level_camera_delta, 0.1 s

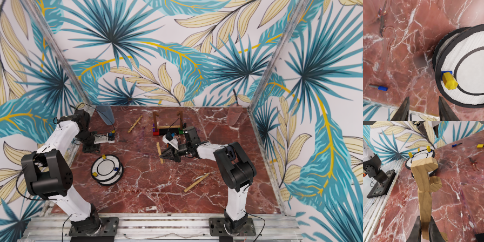R -82 791 408, -94 30 -15, -4 36 93, 11. L -415 785 438, 8 99 6, 28 4 -96, 37. Camera 911, 2 78 63, 100 -2 0

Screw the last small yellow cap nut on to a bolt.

R500500500500500500489 L498500545513490477501
